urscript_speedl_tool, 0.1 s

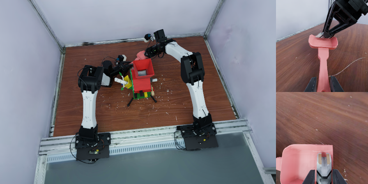R 48 870 756, -52 77 37, 76 22 60, 23. L -74 892 684, 81 12 58, 58 -2 -81, 18. Camera 936, -2 89 46, 100 2 0

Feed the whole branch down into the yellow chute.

speedl(in_tool([0.000, 0.000, 0.000, 0.00, 0.00, 0.00]), a=5) # right
rq_move(203) # right
speedl(in_tool([-0.004, 0.001, 0.001, 0.00, 0.00, 0.00]), a=5) # left
rq_move(255) # left
